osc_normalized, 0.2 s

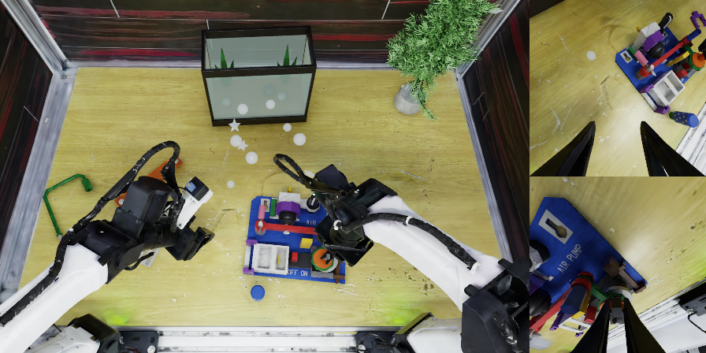R 194 -163 67, -7 3 -100, -73 -69 3, 19. L 231 123 101, 32 -50 -80, -68 -71 18, 57. Camera 4 -5 857, 42 -1 -91, 0 -100 1

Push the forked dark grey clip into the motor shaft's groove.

[-0.007, 0.012, -0.006, 0.018, 0.010, 0.009, 1.00, -0.086, 0.283, -0.040, 0.082, -0.036, 0.148, -0.57]
